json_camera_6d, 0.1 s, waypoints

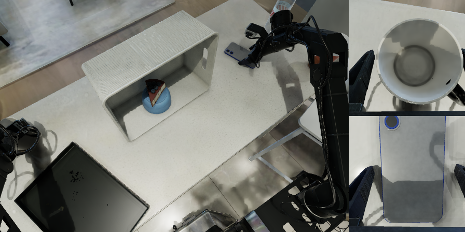R 307 -261 891, -43 2 90, 62 -73 30, 95. L -531 48 670, -55 -23 80, 69 -66 29, 100. Camera 724, 0 -40 -92
{"right": {"position": [0.307, -0.261, 0.891], "rotation": [-0.663, -0.686, -0.300, 0.616, -0.728, 0.302], "gripper": 0.095}, "left": {"position": [-0.531, 0.048, 0.670], "rotation": [-0.465, -0.715, -0.523, 0.690, -0.662, 0.292], "gripper": 0.100}}

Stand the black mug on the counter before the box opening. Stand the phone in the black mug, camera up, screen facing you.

{"right": {"position": [0.306, -0.258, 0.892], "rotation": [-0.665, -0.687, -0.293, 0.614, -0.726, 0.310], "gripper": 0.058}, "left": {"position": [-0.531, 0.048, 0.670], "rotation": [-0.459, -0.717, -0.524, 0.688, -0.661, 0.301], "gripper": 0.076}}
